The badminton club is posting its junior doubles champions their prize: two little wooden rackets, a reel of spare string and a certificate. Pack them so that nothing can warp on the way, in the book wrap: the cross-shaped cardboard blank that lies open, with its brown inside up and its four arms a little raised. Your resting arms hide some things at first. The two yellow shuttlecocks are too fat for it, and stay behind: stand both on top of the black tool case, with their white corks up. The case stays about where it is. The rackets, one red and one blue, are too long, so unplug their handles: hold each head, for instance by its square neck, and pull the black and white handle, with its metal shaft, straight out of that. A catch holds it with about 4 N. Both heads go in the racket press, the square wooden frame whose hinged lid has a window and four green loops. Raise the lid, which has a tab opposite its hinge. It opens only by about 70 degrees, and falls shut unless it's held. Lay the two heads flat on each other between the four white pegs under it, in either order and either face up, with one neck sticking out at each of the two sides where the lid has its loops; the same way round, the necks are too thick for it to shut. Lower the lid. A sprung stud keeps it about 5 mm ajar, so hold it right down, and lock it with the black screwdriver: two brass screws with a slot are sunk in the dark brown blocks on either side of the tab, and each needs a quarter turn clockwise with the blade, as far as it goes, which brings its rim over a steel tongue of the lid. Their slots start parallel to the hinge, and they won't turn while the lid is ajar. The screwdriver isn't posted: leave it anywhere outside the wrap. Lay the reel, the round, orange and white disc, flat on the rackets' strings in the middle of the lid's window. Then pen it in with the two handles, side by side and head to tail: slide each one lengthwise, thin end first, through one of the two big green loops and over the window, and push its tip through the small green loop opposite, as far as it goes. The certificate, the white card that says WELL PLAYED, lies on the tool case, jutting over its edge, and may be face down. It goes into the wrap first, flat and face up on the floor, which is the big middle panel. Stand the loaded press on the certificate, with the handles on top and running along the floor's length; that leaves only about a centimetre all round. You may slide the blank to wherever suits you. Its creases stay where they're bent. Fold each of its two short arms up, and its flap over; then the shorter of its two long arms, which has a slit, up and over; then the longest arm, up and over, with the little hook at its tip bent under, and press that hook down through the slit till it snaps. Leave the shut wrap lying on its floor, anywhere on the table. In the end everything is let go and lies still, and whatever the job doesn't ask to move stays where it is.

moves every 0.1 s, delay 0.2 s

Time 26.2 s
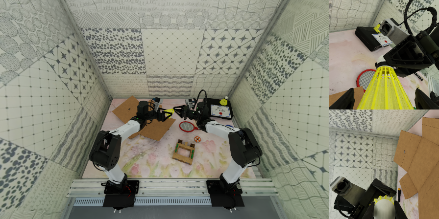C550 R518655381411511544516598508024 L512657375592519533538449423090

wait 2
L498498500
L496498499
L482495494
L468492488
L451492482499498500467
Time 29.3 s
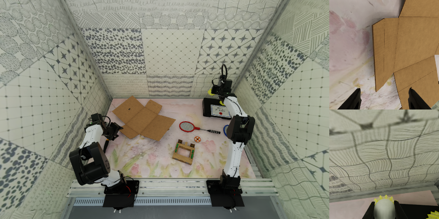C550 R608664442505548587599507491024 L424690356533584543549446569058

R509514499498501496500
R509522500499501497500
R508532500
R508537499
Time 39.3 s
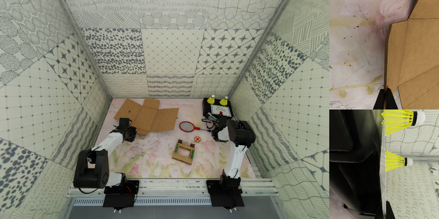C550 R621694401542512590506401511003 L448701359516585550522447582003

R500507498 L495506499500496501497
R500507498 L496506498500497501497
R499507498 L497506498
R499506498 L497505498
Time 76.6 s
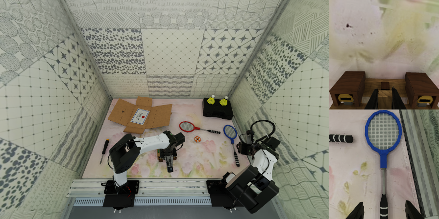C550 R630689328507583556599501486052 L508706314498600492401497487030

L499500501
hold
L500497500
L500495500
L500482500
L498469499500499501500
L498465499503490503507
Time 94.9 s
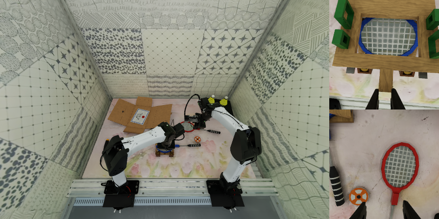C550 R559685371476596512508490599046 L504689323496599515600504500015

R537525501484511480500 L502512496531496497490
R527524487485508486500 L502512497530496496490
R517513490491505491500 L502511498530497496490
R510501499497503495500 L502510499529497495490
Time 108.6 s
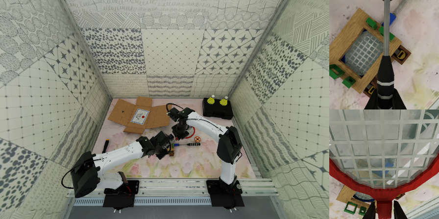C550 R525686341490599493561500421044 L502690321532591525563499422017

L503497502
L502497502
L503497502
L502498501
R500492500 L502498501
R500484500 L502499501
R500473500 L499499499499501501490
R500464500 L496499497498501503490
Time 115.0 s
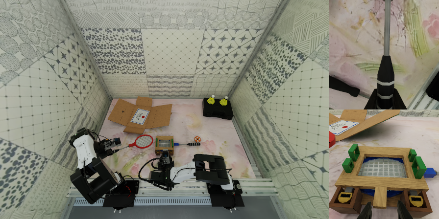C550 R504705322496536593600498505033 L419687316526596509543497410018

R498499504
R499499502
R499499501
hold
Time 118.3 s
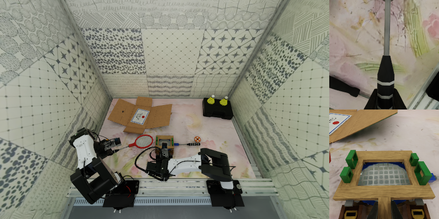C550 R503698327502555583600500498016 L419688316526596509543497410018

R508478491476497500490
R508478492476497499490
R508479492476497499490
R508480492476496499490
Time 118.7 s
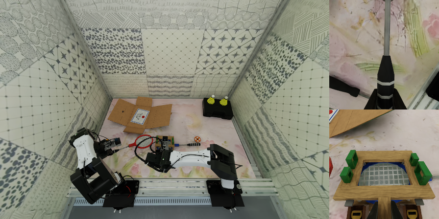C550 R503692328502571570600501496016 L419688316526596509543497410018

R509480491475496499490
R509480491475496499490
R509481490475495499490
R509484492475495499490
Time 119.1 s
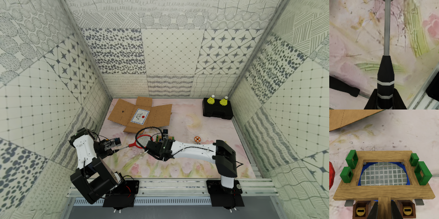C550 R504687331502584554600502495016 L419688316526596509543497410018

R508487494476494498490
R507490498476494498490 L500499497500502501490
R506492499476494498490 L501498493500504501490
R505493499475494498490 L507499488500511501490
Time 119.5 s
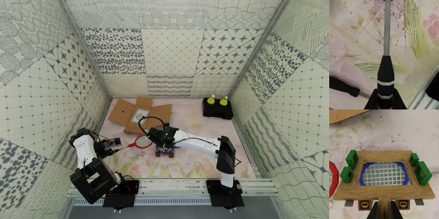C550 R505682333499594535600503494016 L419688316526596509543497410018

R505492499476494498490 L513499483500516500490
R505493496479493498490 L527506490500519497490
R505494493483494499490 L538512500500519494490
R505496489488494499490 L545516509500518492490
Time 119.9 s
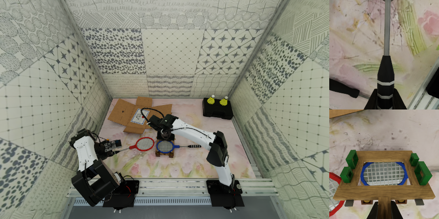C550 R505680339500599515600501494016 L422688313526596508533499406018

R504498486491494499490 L545516517502514491490
R504498485493494498490 L543513520503509492490
R504499485494495498490 L543511521503505493490
R504499486495496498490 L542509519502502494490
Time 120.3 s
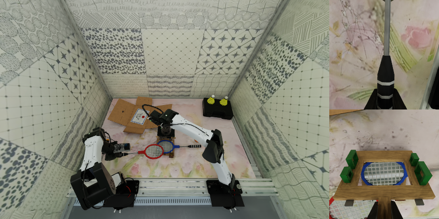C550 R505679340499600510600502495016 L436693315533595500511496401017

R504499487495496498490 L542507519502500494490
R505499488495497498490 L534506517501498495490
R506499490496498498490 L527504515501497495490
R505499492497499498490 L516502512501496496490
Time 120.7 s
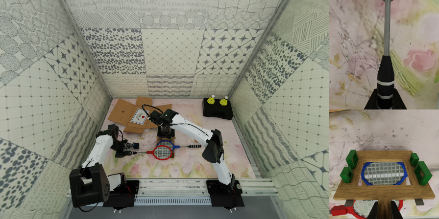C550 R505679339499600508600501497016 L449696318535594498504496400017

R504499493 L509501509501497496490
R504499494 L506500506501498496490
R503499495 L505500505501499497490
R502499497 L505500504501499497490
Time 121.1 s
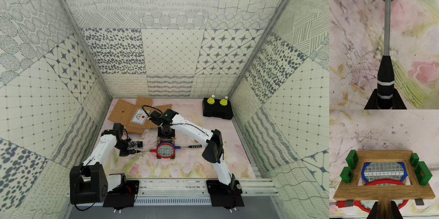C550 R506679338500600506600500499016 L452697320536593499507497400017

R502499497 L505500504501499497490
R502499497 L505500503
R502499498 L504500502
R502499498 L502500501
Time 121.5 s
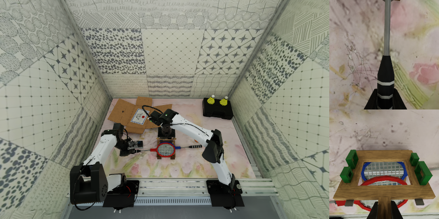C550 R506679338500600506600500498016 L452697321537593500508497400017

R502499498
hold
hold
hold
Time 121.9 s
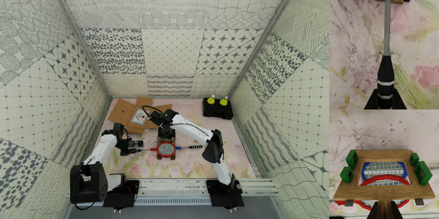C550 R507679337500600505600500498016 L453697322538592500508497400017

hold
hold
hold
R499500502
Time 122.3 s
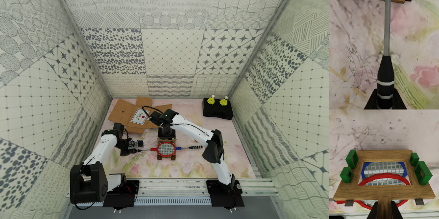C550 R507679336501600504600499498016 L453697322538592500508497400018

R499500502
R499500502
R499500502
R499500502
R499500502
R499500502
R499500502
R499500502
R499500502 L500503503499502499490
R499500502 L500506505498503499490
R499500502 L501511512497505497490
L502513520498507496490
L502513526500507496490
L502511530502505496490
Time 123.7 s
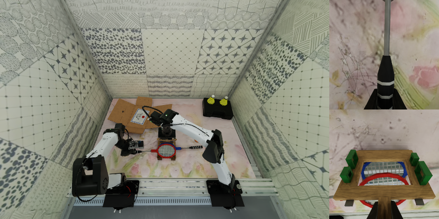C550 R507679336501600504600499498016 L453702321540591491504489401018

L501505524504503497490
L501505520505502498490
L501505517505502499490
L501506515505501499490
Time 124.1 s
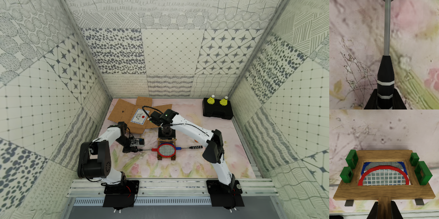C550 R507679336501600504600499498016 L454706327541590488500487401018

L500507513505501499490
L500506511505501499490
L500508507504501499490
L500509504
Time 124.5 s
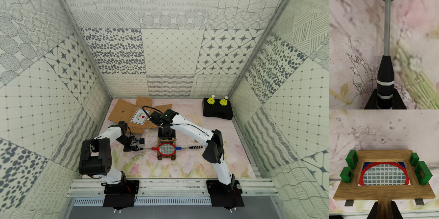C550 R507679336501600504600499498016 L454708330542590491499490400018

L500508503
L500507503503500500490
L500505503
L500503502
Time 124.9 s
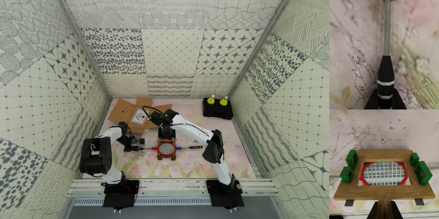C550 R507679336501600504600499498016 L454711330542590492498492400018

L500500503
L499500502
L499500502
L499500502
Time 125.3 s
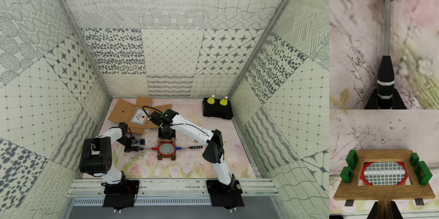C550 R507679336501600504600499498016 L454712330543590493498493400018

L499500502
L499500502
hold
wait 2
L499500501500500500519
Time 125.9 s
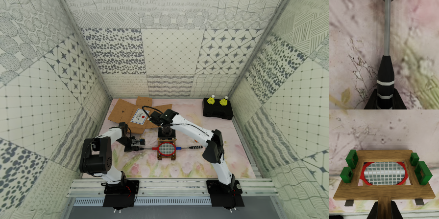C550 R507679336501600504600499498016 L454712331543590493498493400018

L499500500500500500519
L499500500500500500514
hold
hold
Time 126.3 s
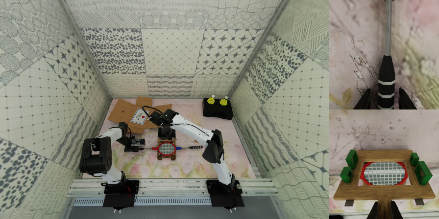C550 R507679336501600504600499498016 L454712331543590494498494400035

hold
R499501500 L499499499
L499498499
R499503496505500500490 L498487499
R500505492509500500490 L497477499
R500508487514500500490 L495461500
R500510485518500500490 L494450500
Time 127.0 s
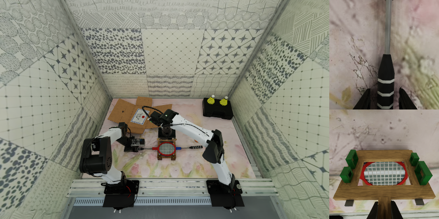C550 R507679336501600507600499499016 L453710331543590493499493400035

R500512484519501500490 L495455497
R499513484519501499490 L497465492497501500500
R499514485519501499490 L499481489495501500500
R500515485519501500490 L500490491496501500500
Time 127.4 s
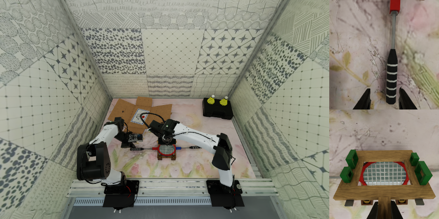C550 R507682331501596527600499500016 L452697333543590497500497400035

R501516486519502500490 L500493494
R501517486519502501490 L499494498
R501518487519502500490 L499494499
R501519488519502501490 L499494500
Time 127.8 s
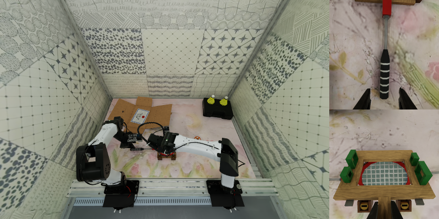C550 R506685326502589546600498500016 L452696331543590493499493400035

R501519489518502501490 L499495501
R502519490518501501490 L499497501
R502519491518501501490
R502520492519501501490
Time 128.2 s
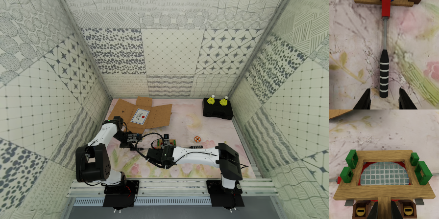C550 R506690322502577564600498499016 L452694331543590494499494400035

R501520492520501500490
R501521493521501500490
R501521494521501500490
R502520495520501500490
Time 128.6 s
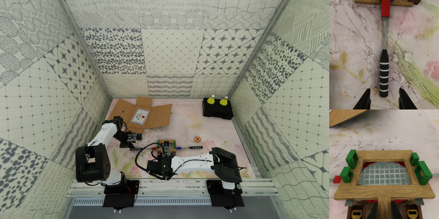C550 R506695319502563577600498499016 L452694331543590493499493400035

R503517497517501500490
R504513498513500500490
R505509499508500500490
R505506500505500500490
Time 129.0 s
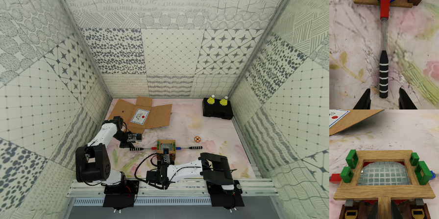C550 R506700318503549587600499498016 L451694331543590493499493400035

R505504500504500499490
R505503500503500498490
R506503499503500498490
R506503499503500498490
